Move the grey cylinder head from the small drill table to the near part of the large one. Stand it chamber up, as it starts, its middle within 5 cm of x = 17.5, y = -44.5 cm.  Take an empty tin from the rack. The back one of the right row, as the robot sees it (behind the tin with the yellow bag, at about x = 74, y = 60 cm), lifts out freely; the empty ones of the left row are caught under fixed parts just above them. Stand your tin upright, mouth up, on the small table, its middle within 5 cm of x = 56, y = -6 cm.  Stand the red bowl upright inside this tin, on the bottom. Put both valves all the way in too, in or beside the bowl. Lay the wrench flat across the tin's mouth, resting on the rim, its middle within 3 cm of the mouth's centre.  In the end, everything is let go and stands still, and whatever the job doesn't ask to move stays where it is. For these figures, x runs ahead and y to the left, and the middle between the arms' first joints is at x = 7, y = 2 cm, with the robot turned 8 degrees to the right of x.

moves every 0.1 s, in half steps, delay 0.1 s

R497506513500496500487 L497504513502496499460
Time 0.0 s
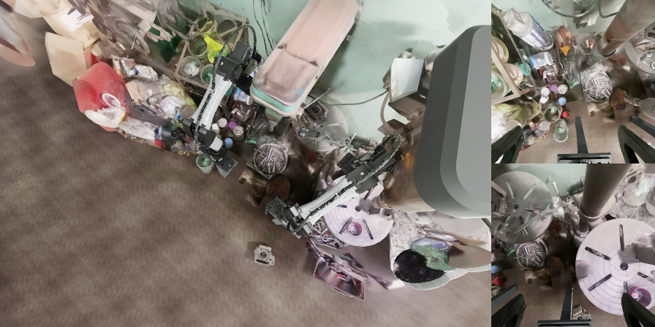C575 R609726305530589534573502431094 L504727399530590533574500432093

R495510522503490500487 L496506527502492499460
R490524552506478501493 L493514558502482496460
R487534575508468501500 L489522588503474495473
R480546612516452500500 L486530625508462491482
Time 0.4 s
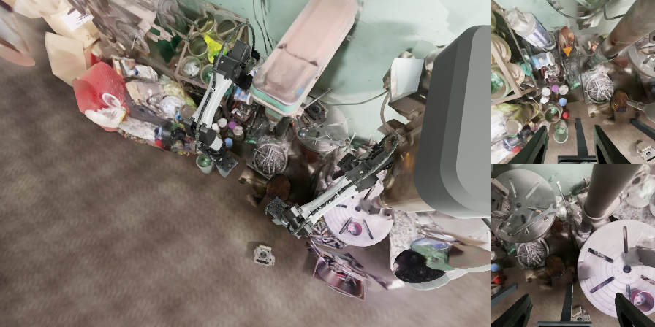C575 R607728308528589536576502435081 L503728403529589534577500436039

R479552636520442499500 L485534649511456488495
R478558654523434500500 L481534667513450487500
R477556665526430497500 L480532679516446485500
R476556667529426497500 L480526684519444485500
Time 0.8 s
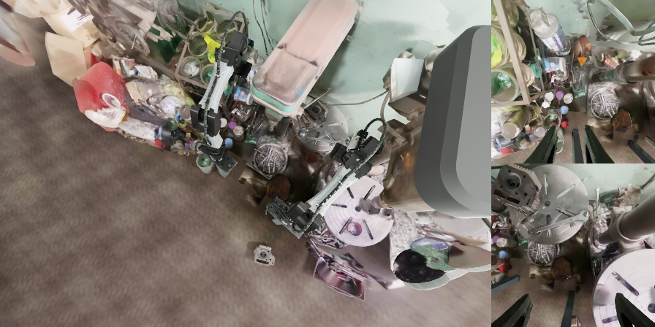C575 R603739327514588546591508459081 L499736424523589540589497454029

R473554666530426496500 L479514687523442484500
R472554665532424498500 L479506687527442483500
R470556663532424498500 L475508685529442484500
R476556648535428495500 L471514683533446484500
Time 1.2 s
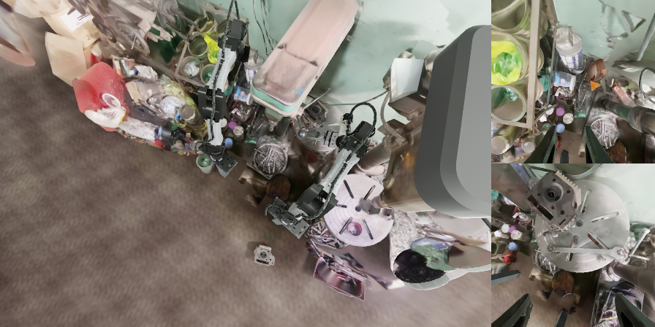C575 R599752350493583555599512493081 L497744450516585550598494479028

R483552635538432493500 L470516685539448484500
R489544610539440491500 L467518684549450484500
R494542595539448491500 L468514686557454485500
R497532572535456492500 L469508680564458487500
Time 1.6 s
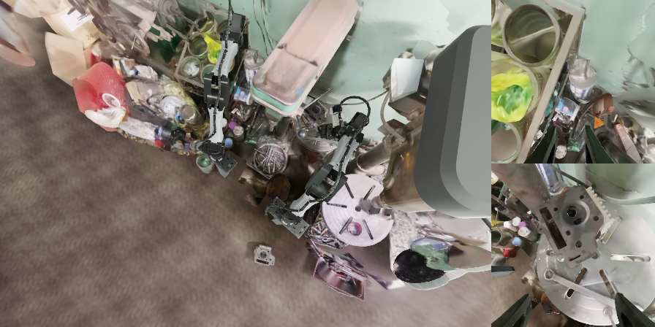C575 R597766368477577559597511523081 L493753476507577563599490502028

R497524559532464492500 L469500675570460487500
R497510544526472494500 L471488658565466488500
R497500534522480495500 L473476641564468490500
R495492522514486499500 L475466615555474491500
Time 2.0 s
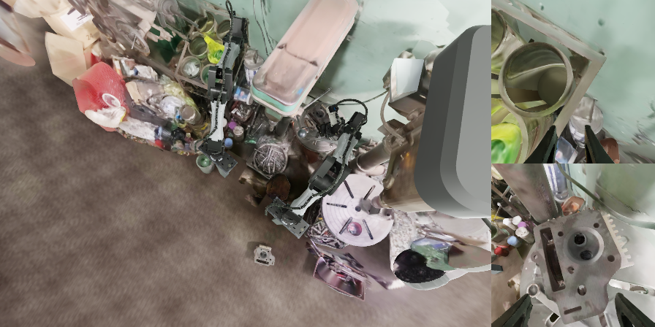C575 R598772374470572563592505538081 L491762498498561579598484515028

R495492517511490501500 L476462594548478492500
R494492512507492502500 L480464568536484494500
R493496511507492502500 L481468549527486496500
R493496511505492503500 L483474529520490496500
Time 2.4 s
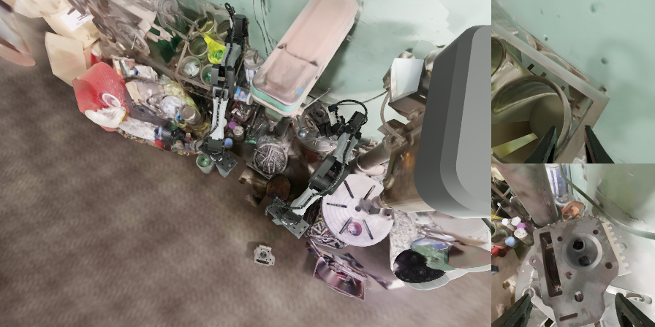C575 R598772376470570565591502541081 L489761511492546588596478519028

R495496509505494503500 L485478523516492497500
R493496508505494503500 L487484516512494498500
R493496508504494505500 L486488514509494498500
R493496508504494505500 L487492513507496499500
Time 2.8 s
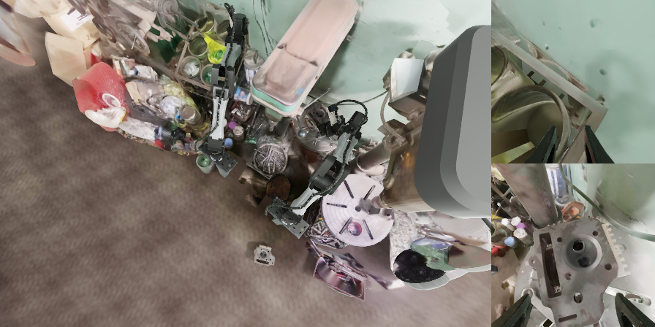C575 R598772376469570565591502541081 L489759513491542590595477520028

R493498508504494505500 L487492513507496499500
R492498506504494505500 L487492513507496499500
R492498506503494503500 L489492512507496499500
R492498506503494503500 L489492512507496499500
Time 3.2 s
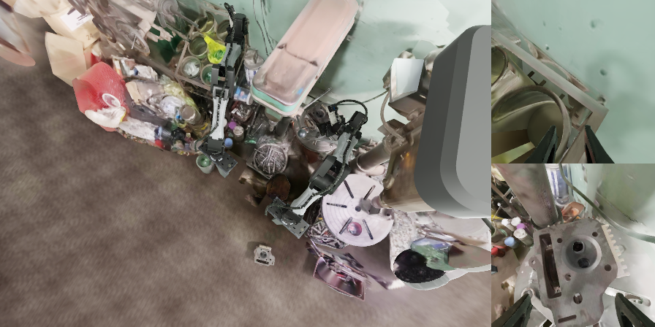C575 R598771376469569565591502541081 L489759513491542590595477520028

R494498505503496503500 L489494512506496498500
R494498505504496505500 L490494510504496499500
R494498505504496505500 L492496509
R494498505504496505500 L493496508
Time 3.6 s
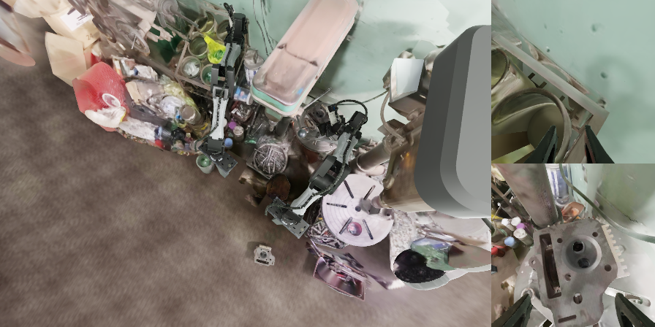C575 R598771376469569565591501542081 L488759513491541591595476521028

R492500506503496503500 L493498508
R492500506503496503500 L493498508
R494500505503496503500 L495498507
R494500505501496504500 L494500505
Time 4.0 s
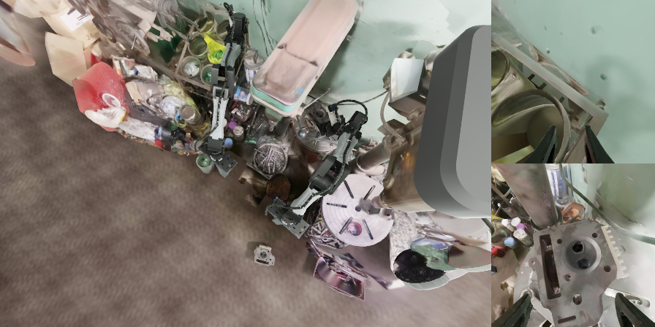C575 R598771376469569565591501542081 L488758513490540591595476521028

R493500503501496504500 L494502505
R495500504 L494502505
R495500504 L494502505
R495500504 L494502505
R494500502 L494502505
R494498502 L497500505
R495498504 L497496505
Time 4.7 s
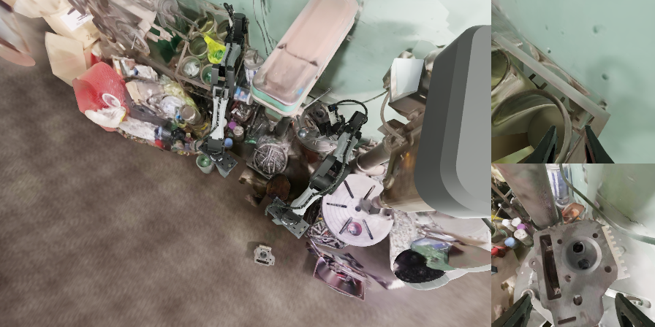C575 R598771377469569565591501542081 L488759514490540591595476521028

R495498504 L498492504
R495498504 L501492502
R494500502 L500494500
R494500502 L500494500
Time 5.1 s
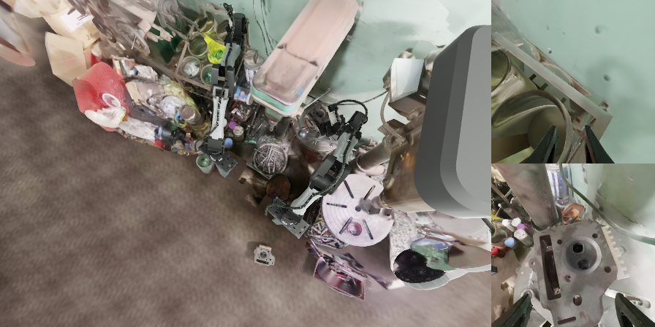C575 R598771377469569566591501542081 L487759514489540591595476522028

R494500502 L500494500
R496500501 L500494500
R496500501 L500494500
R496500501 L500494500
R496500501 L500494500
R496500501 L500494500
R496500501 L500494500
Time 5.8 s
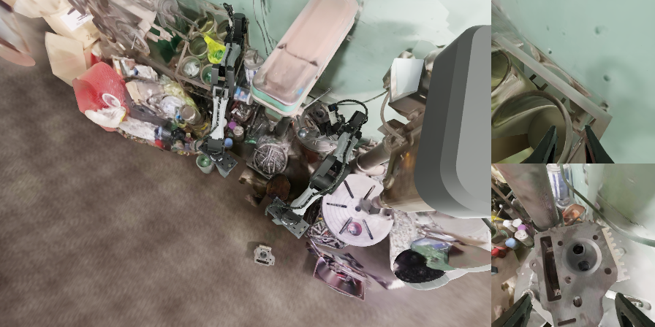C575 R598771377468568566591502542081 L487759514489540591595476522028

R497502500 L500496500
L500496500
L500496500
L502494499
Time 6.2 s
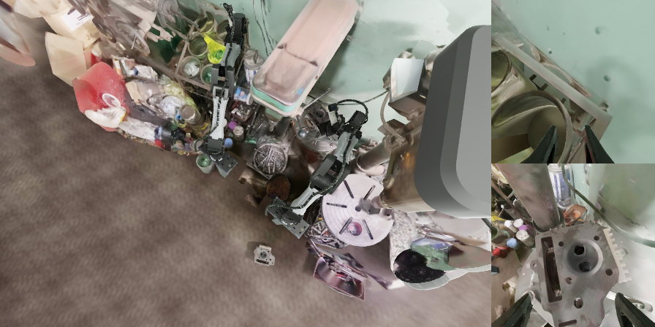C575 R597771377467568565590502543081 L487759514489540591595476522028

L502496499
R502500496496496498500 L500506510
R507500492493494495500 L498518520
R516500482485488491500 L496532529
R522504470477482488500 L495550532497502500500
R522520464472474484500 L500558526
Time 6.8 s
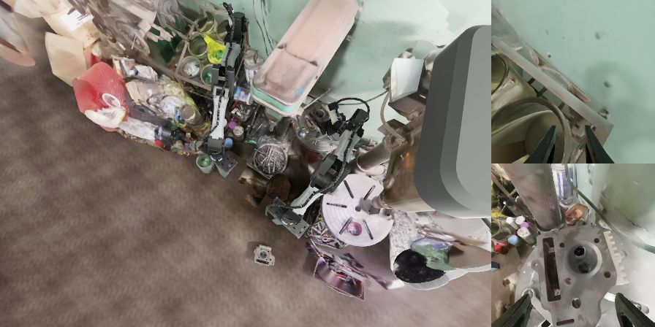C575 R598769378465570563588501548081 L486760518489538592594475522028

R523540455468470482500 L508556519
R513566456470472488500 L512542511
R506580459474476490500 L515528509
R499578467481484495500 L514512504
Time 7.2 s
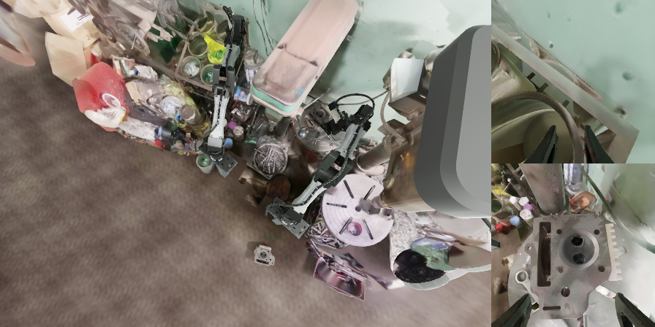C575 R601773376462577551580500559081 L486769521488540591594476523028

R501568479488492494500 L513504503
R497560484489496496500 L513502503
R497564484486500499500 L514502501
R495560484484500500500 L513504500
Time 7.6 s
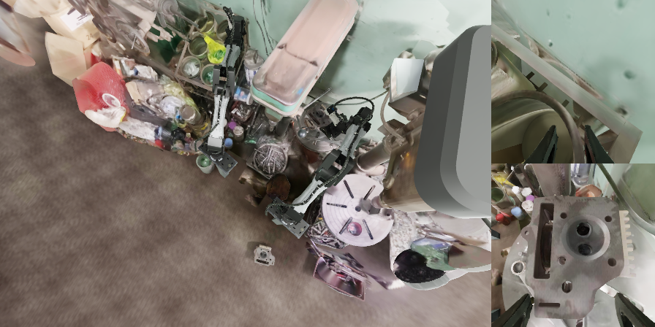C575 R602778375461578548577499563081 L486769521488540591594476523028

R498540488489500499500 L513506500
R500522490492502496500 L513508500
R500516490493502495500 L513508500
R500516490493502495500 L513508500
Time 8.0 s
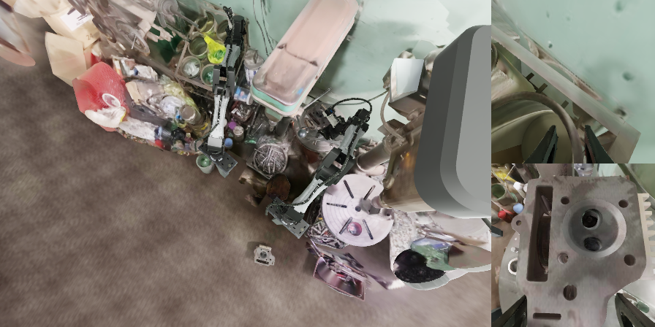C575 R602782374460579546577502564081 L486769521488539591594476523028

R498516488493502498500 L513508500
R498512488493502498500 L513508500
R498512488493502498500 L513508500
R498512488493502498500 L513508500
R498512488493502498500 L510506500
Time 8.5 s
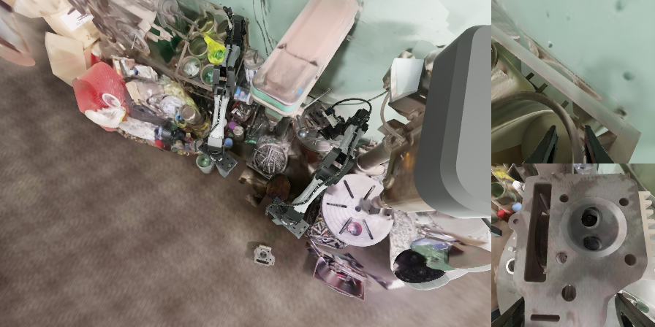C575 R602783374461580546577501564081 L486769521488539591594476523028

R498512488493502498500 L506504501
R498512488493502498500
R498510491495500497500
R498504494
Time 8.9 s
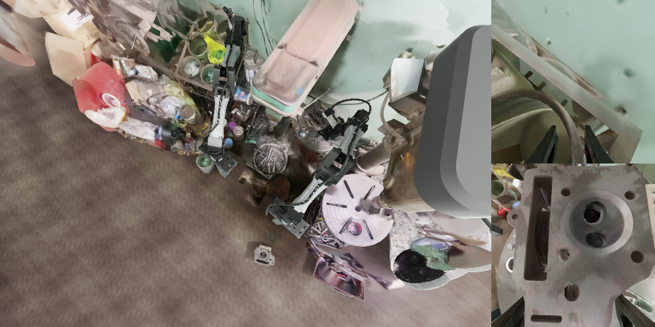C575 R602784373461581545577503563081 L486770521489540591594475522028

hold
R500496497
R502494499
R502494499
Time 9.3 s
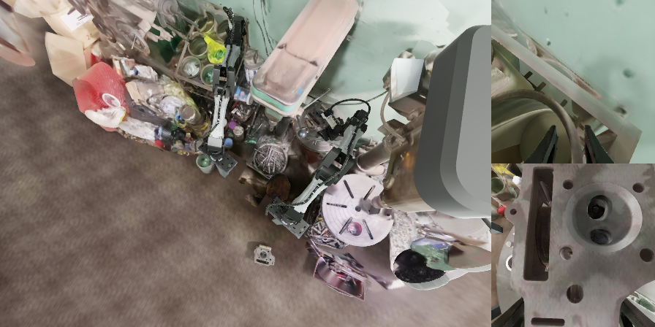C575 R601785373461581543577503563081 L486770521489540591594475522028

R500494500
R500494500
R500494500
R500494500
R500494500
R500494500500500500460 L500498500500500500472
R500494500500500500460 L500498500500500500472
R500494500500500500460 L499500498500500500490
R500494500502500499460 L499504498497500500494
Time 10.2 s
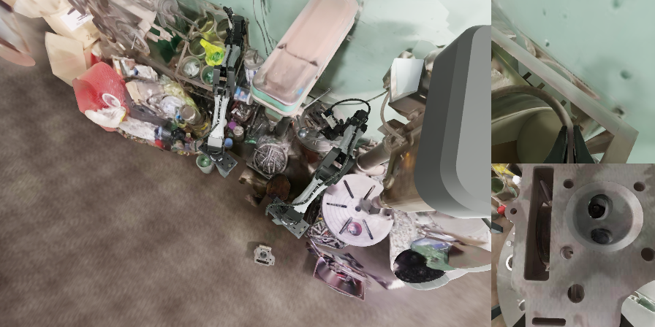C575 R601785373461581543577503563052 L487770521490540591594475521007

R501494502502500499460 L499498498500498500494
R501494502502500499460 L500498497500500500494
R500494500
R500494500
R500494500
R500494500
R500494500
R500494500
R500494500
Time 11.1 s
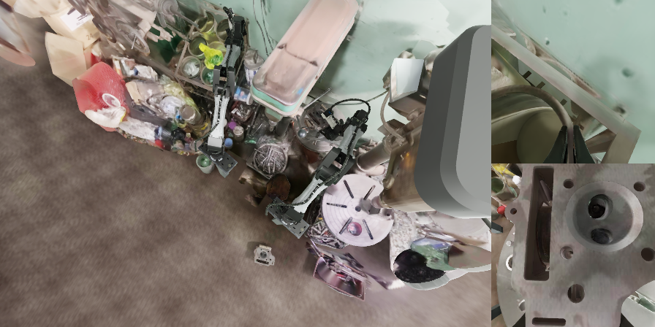C575 R601785373461581543577503563053 L487770521490540591594475522007

R500494500
R500494500
R500494500
R500494500
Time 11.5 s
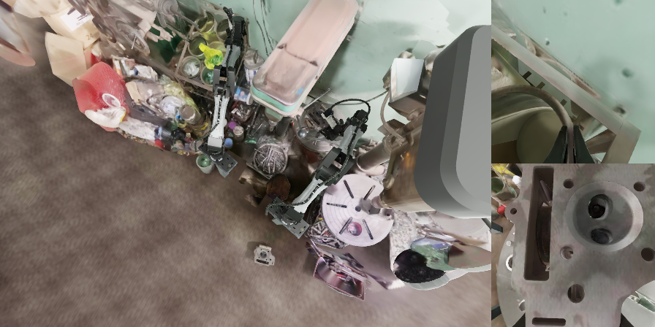C575 R601785373461581543577503563053 L487770521490539591594475521007

R500494500
R500494500
R502476512508500501490 L500488497
R502458524518498503490 L499478496
R502434534524496504490 L496456488
R504412543529496504490 L492434481
R501386543529506504490 L486392467501502502494
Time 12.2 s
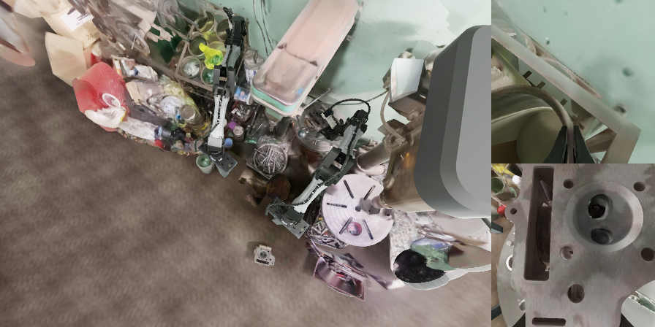C575 R601785372462582543577503563053 L486770521490541591594475522007

R495366545532514505490 L483350457507504499494
R487330541535528505490 L476308445511506501494
R480288539537538501490 L466282440514504501494
R472270520541544500490 L472284427514508501494
